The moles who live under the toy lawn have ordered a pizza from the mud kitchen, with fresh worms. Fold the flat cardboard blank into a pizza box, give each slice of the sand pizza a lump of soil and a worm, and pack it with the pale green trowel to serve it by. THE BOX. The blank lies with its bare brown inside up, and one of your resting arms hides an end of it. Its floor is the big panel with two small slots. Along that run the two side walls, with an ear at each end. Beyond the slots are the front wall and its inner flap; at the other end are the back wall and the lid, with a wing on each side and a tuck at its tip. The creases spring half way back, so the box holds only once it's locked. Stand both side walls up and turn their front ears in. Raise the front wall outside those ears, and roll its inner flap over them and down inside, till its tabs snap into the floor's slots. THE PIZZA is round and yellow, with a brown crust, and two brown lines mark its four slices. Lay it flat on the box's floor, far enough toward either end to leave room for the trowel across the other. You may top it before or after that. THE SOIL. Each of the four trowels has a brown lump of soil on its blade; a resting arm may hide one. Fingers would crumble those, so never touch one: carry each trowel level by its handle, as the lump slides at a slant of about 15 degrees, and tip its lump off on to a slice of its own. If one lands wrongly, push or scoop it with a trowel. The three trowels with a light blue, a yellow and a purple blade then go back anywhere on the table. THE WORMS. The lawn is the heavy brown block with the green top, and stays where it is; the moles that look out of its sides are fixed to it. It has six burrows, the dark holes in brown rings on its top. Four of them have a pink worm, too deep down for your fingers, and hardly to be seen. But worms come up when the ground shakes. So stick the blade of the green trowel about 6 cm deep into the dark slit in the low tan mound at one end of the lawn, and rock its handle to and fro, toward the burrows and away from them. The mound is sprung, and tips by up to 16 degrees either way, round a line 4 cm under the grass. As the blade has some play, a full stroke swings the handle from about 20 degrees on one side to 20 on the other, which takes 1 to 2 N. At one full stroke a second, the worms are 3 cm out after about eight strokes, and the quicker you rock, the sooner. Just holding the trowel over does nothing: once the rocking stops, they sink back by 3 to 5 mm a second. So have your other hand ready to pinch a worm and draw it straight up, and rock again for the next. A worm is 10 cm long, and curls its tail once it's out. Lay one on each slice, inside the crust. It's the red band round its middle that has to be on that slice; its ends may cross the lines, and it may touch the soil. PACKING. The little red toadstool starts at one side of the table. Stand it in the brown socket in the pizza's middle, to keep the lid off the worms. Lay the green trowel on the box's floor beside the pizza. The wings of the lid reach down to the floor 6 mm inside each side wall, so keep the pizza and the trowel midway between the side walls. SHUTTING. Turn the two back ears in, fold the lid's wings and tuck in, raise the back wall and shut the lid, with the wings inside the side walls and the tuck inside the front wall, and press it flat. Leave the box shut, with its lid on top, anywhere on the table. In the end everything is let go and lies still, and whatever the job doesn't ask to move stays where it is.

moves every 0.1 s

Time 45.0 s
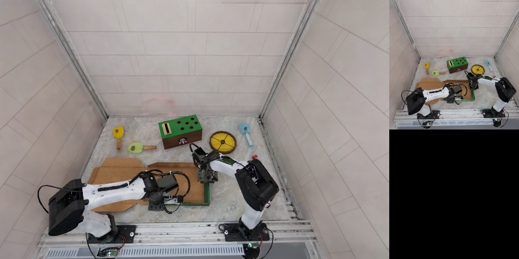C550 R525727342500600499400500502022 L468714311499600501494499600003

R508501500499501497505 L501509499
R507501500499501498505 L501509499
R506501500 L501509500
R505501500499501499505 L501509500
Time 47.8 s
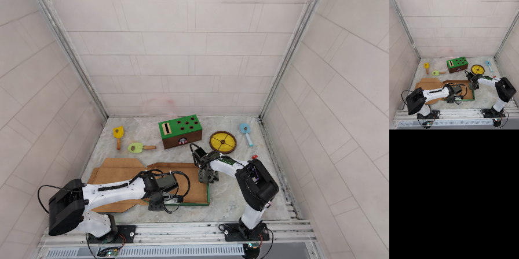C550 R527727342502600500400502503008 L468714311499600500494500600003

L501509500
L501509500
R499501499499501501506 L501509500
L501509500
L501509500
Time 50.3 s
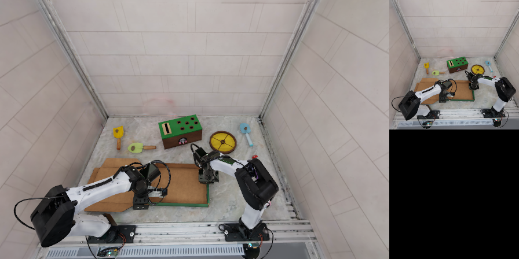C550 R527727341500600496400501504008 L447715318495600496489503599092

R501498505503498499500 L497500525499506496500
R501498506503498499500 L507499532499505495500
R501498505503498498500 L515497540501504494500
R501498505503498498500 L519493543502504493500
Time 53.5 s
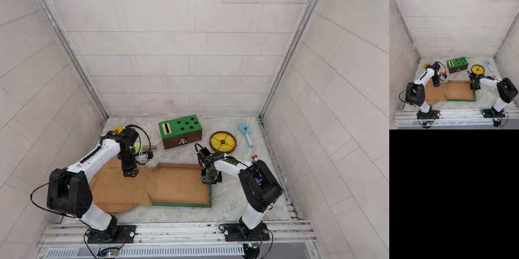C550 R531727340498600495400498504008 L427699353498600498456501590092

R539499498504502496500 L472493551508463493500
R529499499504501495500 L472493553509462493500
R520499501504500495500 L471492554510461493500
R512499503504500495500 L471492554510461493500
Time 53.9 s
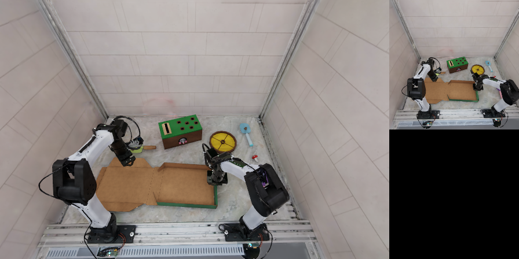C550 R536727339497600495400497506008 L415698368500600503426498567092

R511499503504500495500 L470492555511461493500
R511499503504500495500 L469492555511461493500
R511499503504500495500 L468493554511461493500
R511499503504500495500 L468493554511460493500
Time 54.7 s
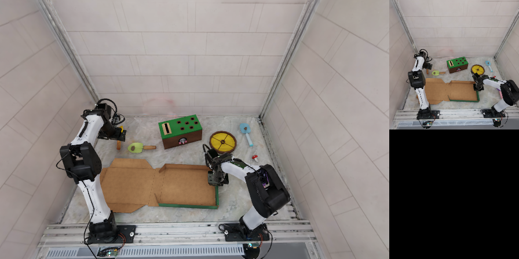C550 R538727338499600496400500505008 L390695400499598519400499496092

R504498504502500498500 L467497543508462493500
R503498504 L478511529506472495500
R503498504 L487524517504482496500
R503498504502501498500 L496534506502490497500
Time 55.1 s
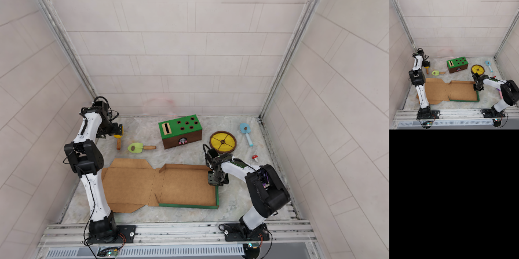C550 R538727338499600496400500505008 L382700406498598520404504471092

R503498504 L497537509504494498500
R503498504502501498500 L496523513507496500500
R503498504 L495507516508497500500
R503498504 L495495519509498501500
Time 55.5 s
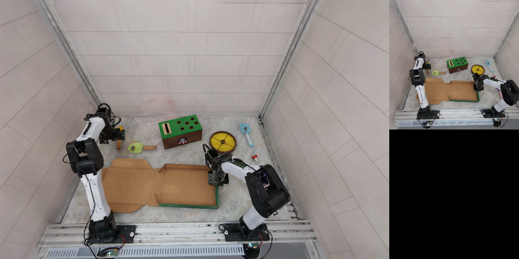C550 R539727338500600496400500505008 L383710405499598517405504468092

R503498504 L495492517509498501500
R502498504 L496492515508499500500
R501498504 L496493513507499500500
R499498504 L497493512506499500500
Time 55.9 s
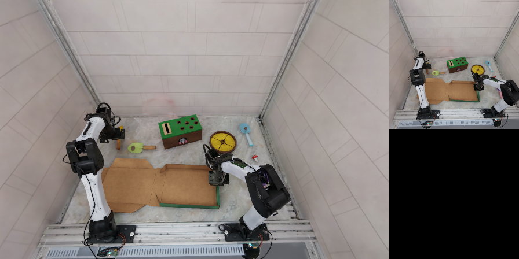C550 R540727338501600496400502506008 L382709406498598519405505468092

R498498504 L497493511506499500500
R498498504 L497493511506499500500
R498498504 L497493511506499500500
R498498504 L497493511506499500500
R498498504 L497493511506499500500
R498498504 L497493510505499500500
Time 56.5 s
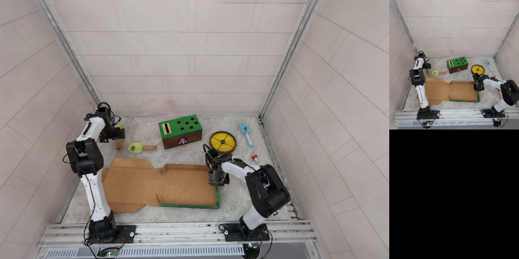C550 R540727338502600496400502506008 L382709407498598521405505468092

R498498504 L497494507504499500500
R498498504 L498495505503499500500
R498498503 L498495504
R498498503 L499495503
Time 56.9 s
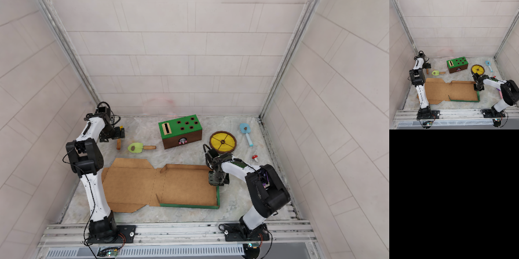C550 R540727338502600496400502506008 L382709408498597523405505468092

R498498503 L499495503
R498498503 L499496502
R498498503 L499495502
R498498503 L499495502
R498498503 L499496502
R498499503 L499496502
R498499503 L499495502
R498499503 L499495502
R497499503 L499496502
R498499503502500501540 L499495502
R497499503502500501540 L499495502
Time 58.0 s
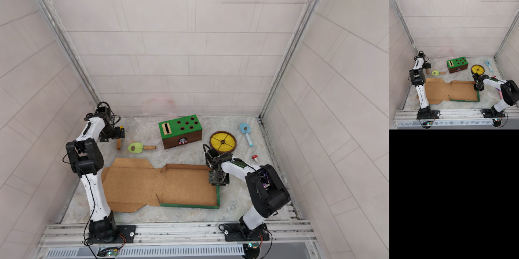C550 R540727339503600497400503507036 L382709408497597523406505468092

R497499502501499501535 L499496502
R496500502501498502513 L499496502
R496500501501498502507 L499496502
R496500500 L499495502
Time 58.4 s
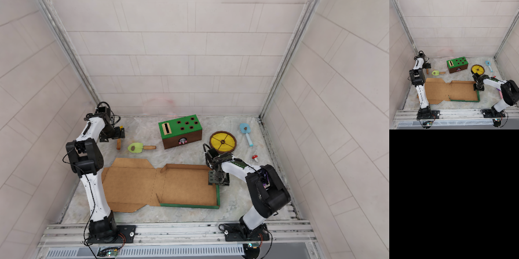C550 R541727339503600498400503507059 L382709408497597523406505468092

R496500501 L499495502
R496501500 L499496502
R496488500 L499496502
R496474500 L499496502
R496458500 L499496502
R497449498 L499496502
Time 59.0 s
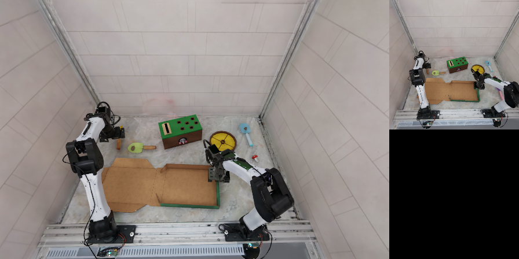C550 R539717342501600502400501507059 L382709408497597523406505467092

R500448493497498501500 L499496502
R502450489495498499500 L499496501
R506463499495497499500 L500496502
R509474512496495500500 L500496502
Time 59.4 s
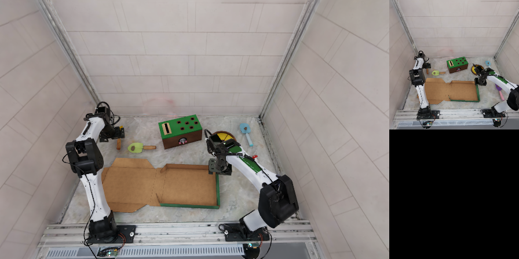C550 R539700345500600504400499508059 L381709408497597523406505467092

R514494535498492501500 L500496501
R515510553499489501500 L500496501
R514521565501486502500 L500496502
R511522572505484503500 L500496501
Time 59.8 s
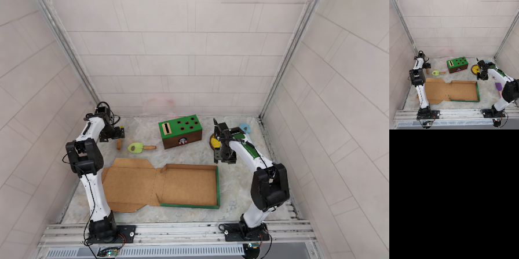C550 R547701361501600504400501506059 L381709408497597523406505467092

R508519577509483504500 L500496501
R506517580510482504500 L500496501
R506518582510483504500 L500496501
R506520582510483503500 L500496501
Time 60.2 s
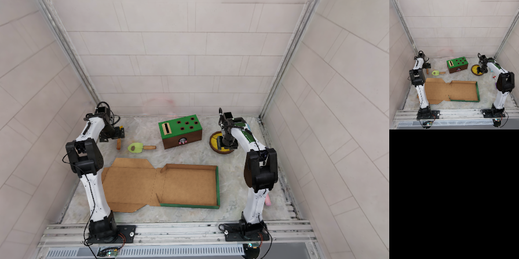C550 R552705386500599512400500496059 L381709408497597523406505467092

R507522580510483502500 L500496501
R507522578510484501500 L500496501
R502525559507486501500 L500496501
R498528540505488502500 L500496501
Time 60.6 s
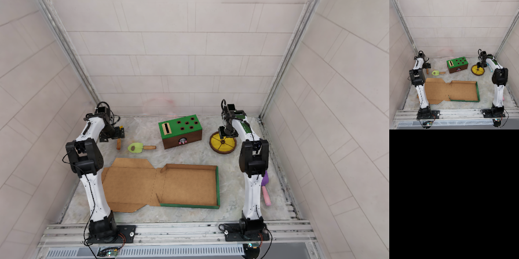C550 R557709409500598522401502487059 L381709408497597523406505467092

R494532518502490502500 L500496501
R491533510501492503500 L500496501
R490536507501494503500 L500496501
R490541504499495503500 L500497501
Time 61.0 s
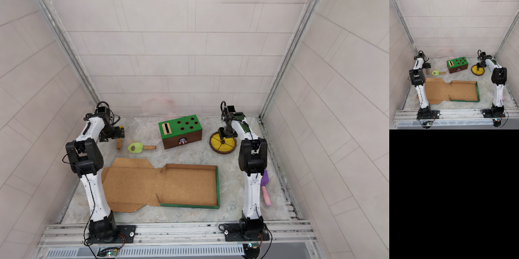C550 R557714412500597523401503484059 L381708408497597524406505467092

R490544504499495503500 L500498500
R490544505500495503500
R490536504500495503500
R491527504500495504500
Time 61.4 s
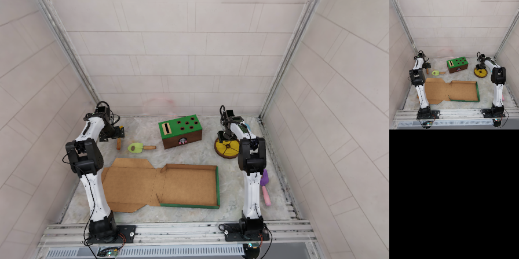C550 R557722412500597523401503484059 L381708408497597524406506467092

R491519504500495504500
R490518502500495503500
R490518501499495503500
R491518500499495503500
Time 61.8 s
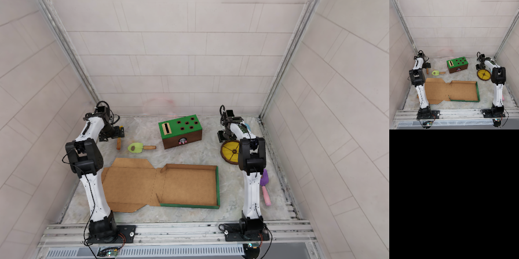C550 R557722413499597524401503484059 L381707409497597524406506467092

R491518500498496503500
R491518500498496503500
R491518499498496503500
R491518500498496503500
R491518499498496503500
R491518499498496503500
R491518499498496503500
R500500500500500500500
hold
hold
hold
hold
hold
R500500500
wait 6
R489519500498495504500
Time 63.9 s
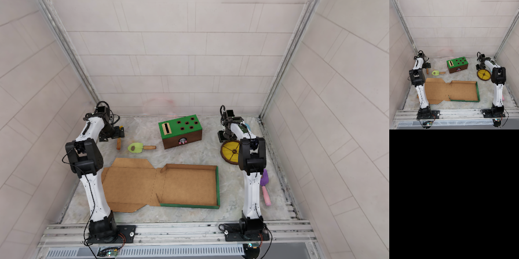C550 R558722413499597524401503484059 L381708408497597524406506467092

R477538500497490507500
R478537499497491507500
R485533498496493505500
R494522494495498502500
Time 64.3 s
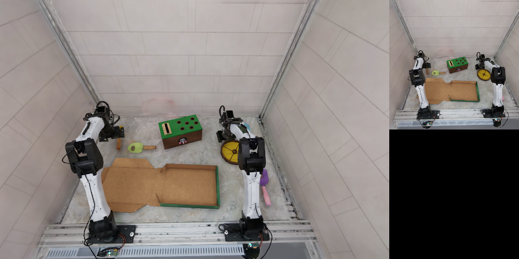C550 R555724416494596527402500479059 L381708408497597524406506467092

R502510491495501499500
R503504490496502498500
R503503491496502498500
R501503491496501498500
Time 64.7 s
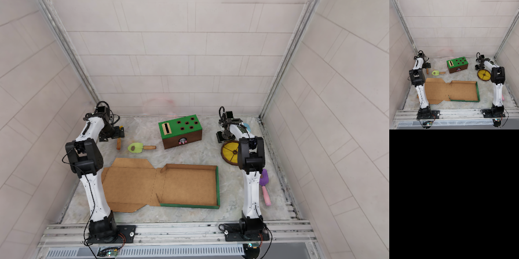C550 R555726415494596526402500479059 L381708408497597524406506467092

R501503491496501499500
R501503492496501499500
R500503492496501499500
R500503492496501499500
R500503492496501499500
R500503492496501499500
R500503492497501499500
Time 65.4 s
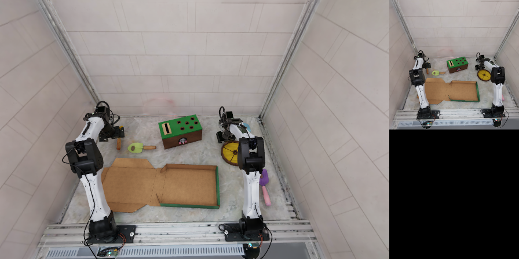C550 R555726415494597525402500479059 L381708408497597524406506467092

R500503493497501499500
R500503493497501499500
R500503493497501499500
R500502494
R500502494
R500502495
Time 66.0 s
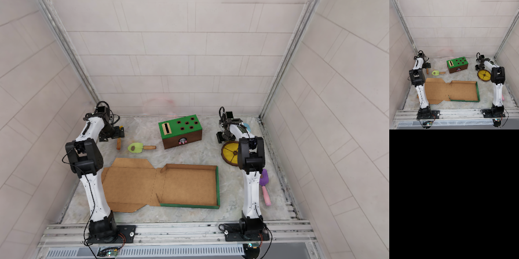C550 R555726414495597524402500480059 L381708408497597524406506467092

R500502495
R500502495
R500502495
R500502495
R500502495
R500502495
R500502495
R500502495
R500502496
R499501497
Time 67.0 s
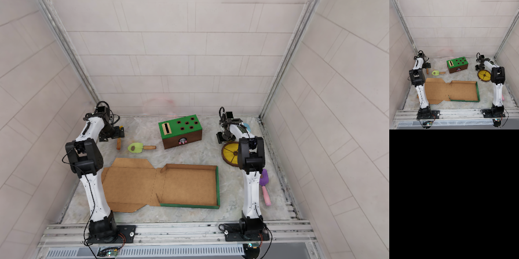C550 R556726414496597523402500480059 L381708408497597524406506467092

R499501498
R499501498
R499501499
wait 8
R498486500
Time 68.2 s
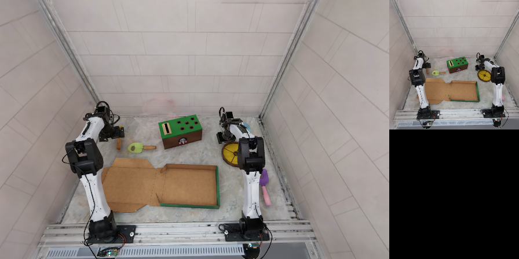C550 R556726413496597523402500481059 L381708408497597524406506467092

R498471501
R497457503
R496448507
R505457495
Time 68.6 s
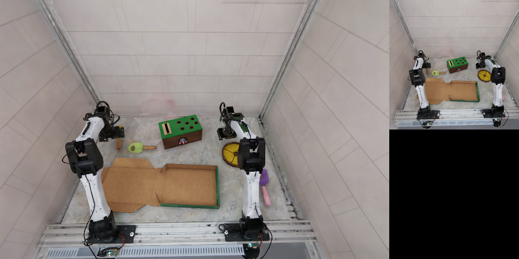C550 R555716414496597522402500481059 L381708408497597524406506467092

R515470480
R529486460500498500500
R539490453502498500500
R546491456506498501500
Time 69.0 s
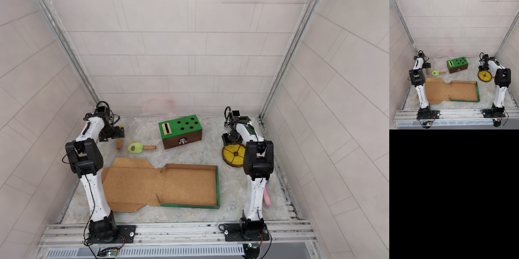C550 R564715396497599513402500482059 L381708408497597524406506467092

R544491466510497501500
R526497488511495501500
R510505505511495501500
R501511517510495501500
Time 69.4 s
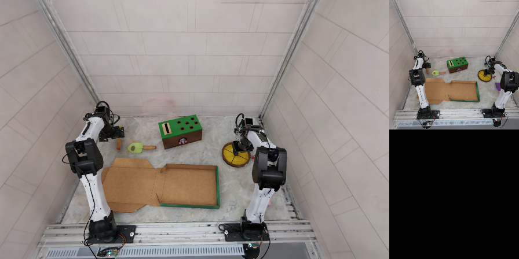C550 R574716386497599515402500483059 L381708408497597524406506467092

R497515516509496502500
R497517515508496502500
R497520514507497501500
R498522513506497501500
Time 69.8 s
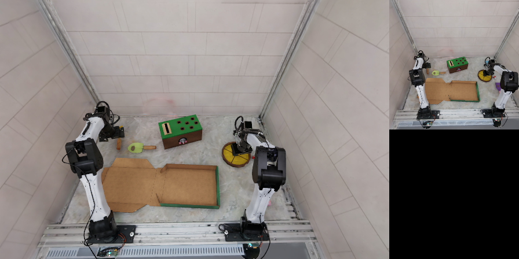C550 R574721387497598519402500481059 L381708408497597524406506467092

R498525513505497501500
R498519512504497501500
R498511512504498501500
R498504511505498501500
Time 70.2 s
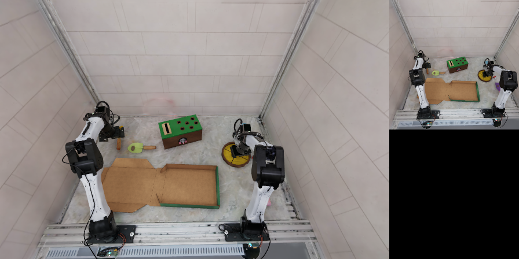C550 R574726388497598519402500481059 L381708408497597524406506467092

R498503511505498501500
R498503511505498501500
R497503509504498501500
R497503508503498501500
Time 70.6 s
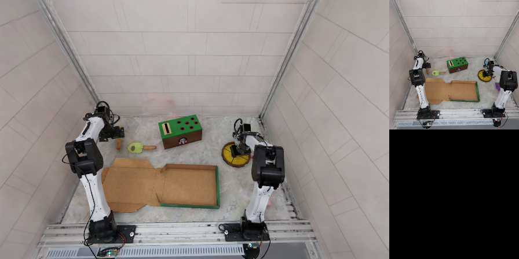C550 R574726388497598520402501481059 L381708408497597524406506467092

R497503508503498501500
R497503508503498501500
R497503508503498501500
R497503508503498501500
R497503508503498501500
R497503507503498502500
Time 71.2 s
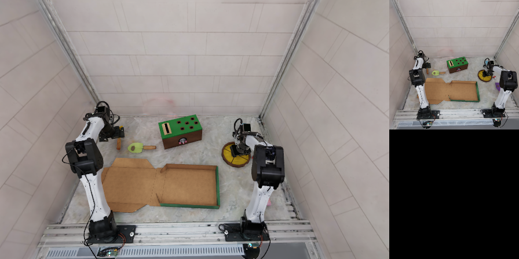C550 R574726390497598521402501481059 L381708408497597524406506467092

R498502504
R498503502
R499503501
R500503500
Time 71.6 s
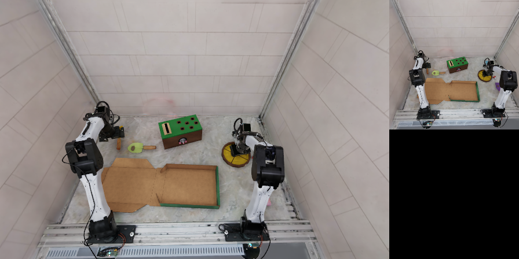C550 R573726391496597523402500480059 L381708408497597524406506467092

R500503500
R500503499
R500503499
R500503499
R500503499
R500503499
R500503499
R500504498499499500460
R500505496498499500460
R500505495498499501460
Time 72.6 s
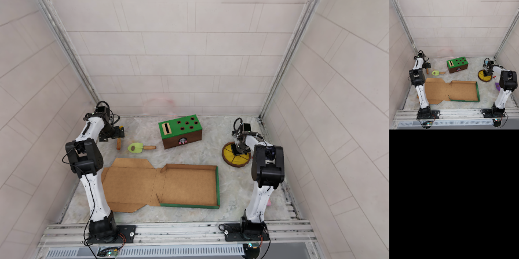C550 R573726391495597524402501479027 L381708408497597524406506467092

R501506494497500501473
R501506494497500501474
R500505494497500501474
R499505494
R498504495
R494501497
R488497499498501500490
R484489500
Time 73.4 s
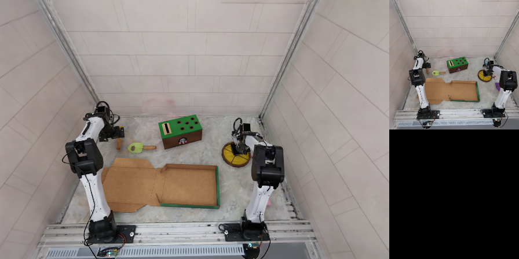C550 R572726391496597524402501479027 L381708408497597524406506467092

R481482502
R485469504499500501490
R491457506
R493449507501501500490
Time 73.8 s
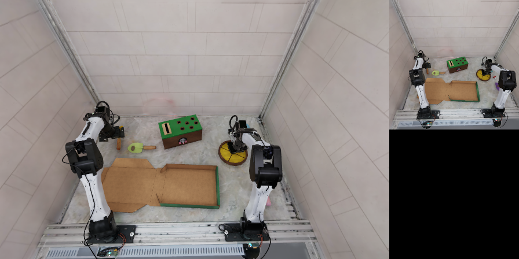C550 R567720392494598521403500476027 L381708408497597524406506467092

R492446504
R482446492501498500490
R475448481501496499490
R468447470501494499490
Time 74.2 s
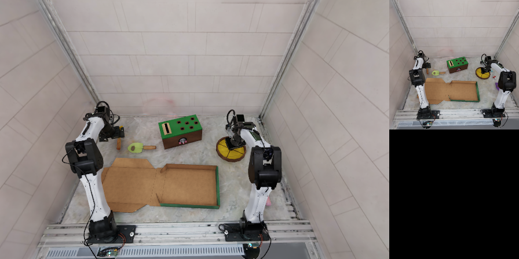C550 R560710391493598519404499472027 L381708408497597524406506467092

R464445467503494499490
R462450465503494499490
R462459462503494499490
R460474458501494499490
